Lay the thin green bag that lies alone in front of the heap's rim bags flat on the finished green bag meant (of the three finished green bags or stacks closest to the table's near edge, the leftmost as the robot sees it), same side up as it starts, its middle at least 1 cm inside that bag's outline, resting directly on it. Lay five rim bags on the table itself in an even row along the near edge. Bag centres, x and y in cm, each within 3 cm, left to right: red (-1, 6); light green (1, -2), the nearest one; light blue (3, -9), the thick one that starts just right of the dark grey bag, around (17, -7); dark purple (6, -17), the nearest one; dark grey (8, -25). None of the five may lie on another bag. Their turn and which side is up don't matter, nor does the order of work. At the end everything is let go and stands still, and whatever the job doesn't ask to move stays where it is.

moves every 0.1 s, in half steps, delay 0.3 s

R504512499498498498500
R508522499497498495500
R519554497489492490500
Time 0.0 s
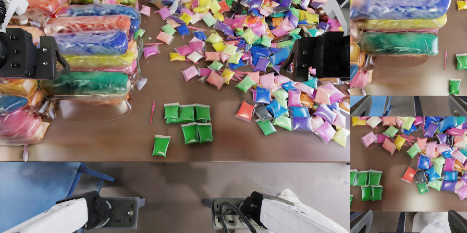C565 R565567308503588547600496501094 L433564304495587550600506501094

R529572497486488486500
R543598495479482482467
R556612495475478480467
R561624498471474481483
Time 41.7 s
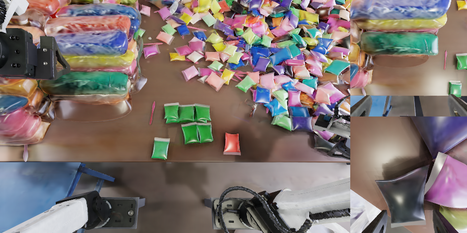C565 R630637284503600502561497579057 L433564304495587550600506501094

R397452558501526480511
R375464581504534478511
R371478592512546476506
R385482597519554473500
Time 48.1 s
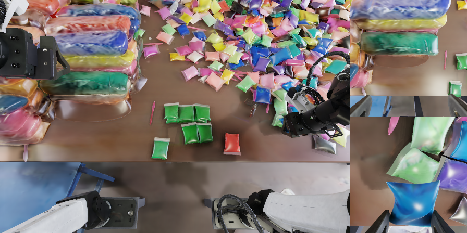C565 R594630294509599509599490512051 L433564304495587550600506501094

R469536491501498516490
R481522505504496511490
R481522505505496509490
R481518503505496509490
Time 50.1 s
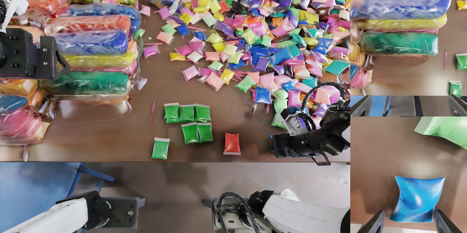C565 R585639283496599511600503505063 L433564304495587550600506501094

hold
R500484498495500505500
R501470494490500509500
R503444492493500507500
R504424490495502505500
R513428496499526504500
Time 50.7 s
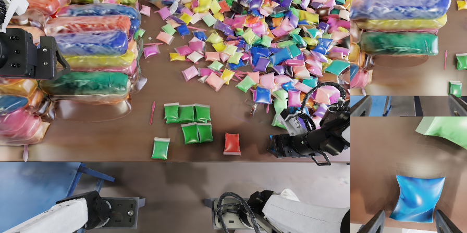C565 R585639283496599511600504506063 L433564304495587550600506501094

R522434504506548501500
R537448520505584507500
R551462535504610513500
R563468549503626517512
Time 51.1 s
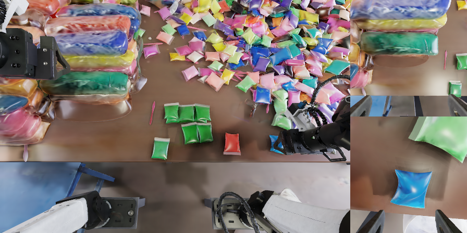C565 R587632284496599511600504502063 L433564304495587550600506501094

R565480551502636523512
R568484554504640523507
R574482557509642522500
R575482559511638520500
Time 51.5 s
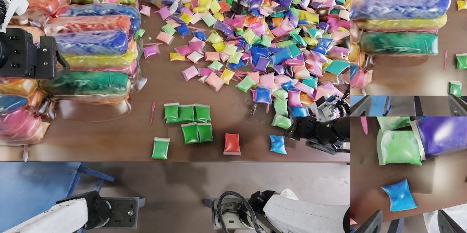C565 R596627290498599515590508457072 L433564304495587550600506501094

R577484561513634518500
R570498558514616514500
R564512555514600512500
R548520542509570510500
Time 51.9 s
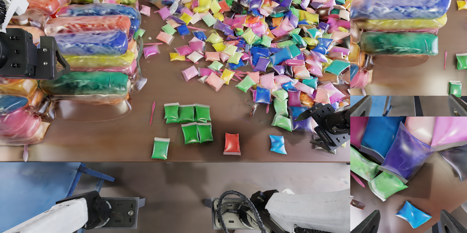C565 R605626296497598517545517412075 L433564304495587550600506501094

R541520535505546505500
R534506528504528499500
R531494523505518497500
R527488521505512495500
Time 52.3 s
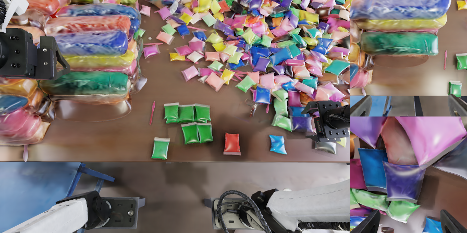C565 R610630301498598520503520402075 L433564304495587550600506501094

R525488518503508494500
R522490516503508494500
R522490516503506494500
R518492511503506496500
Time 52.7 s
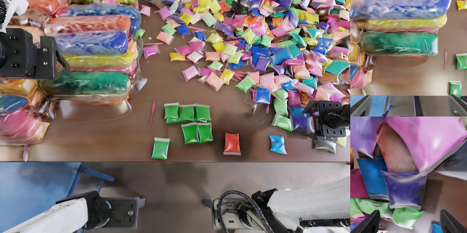C565 R611632302498598521496521402075 L433564304495587550600506501094

R513498506
R506500501
R502502498
hold
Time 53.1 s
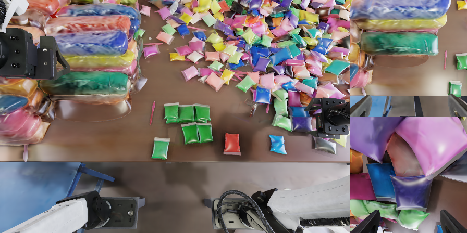C565 R613630304500597523494523403075 L433564304495587550600506501094

hold
R505504497
R507508493
R509516495498502500500
R509524495
R504532499
